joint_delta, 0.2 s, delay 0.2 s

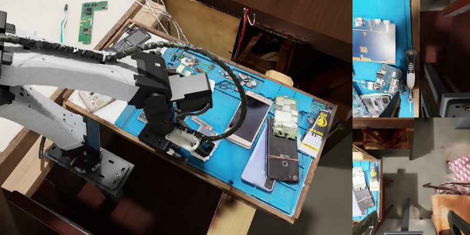R joints -13 76 98 -84 -6 -11, 271 -352 308, 49 0 -87, 0 -100 0, 93. L joints -51 71 41 -56 4 40, 113 151 53, 0 -10 -100, -100 3 0, 30. Camera -122 -2 709, 41 23 -88, 48 -88 0

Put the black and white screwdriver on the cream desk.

L503526452569499513501
